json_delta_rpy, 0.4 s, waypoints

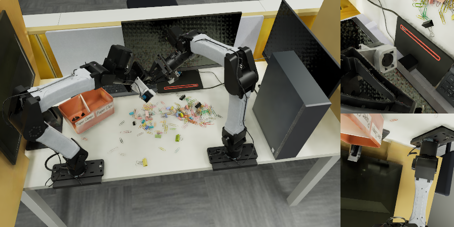R 237 -7 246, -27 83 -49, -90 -40 -19, 31. L 235 4 252, 45 -67 -58, -10 61 -78, 32. Camera -559 16 977, 64 -8 -76, -12 -99 0

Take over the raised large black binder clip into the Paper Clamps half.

{"right": {"position": {"x": 0.4, "y": -0.2, "z": -0.6}, "rotation": {"roll": -0.2, "pitch": -0.1, "yaw": -0.1}, "grip": 0.21}, "left": {"position": {"x": -0.6, "y": -0.3, "z": -10.4}, "rotation": {"roll": 0.7, "pitch": 1.1, "yaw": 0.1}, "grip": 0.30}}
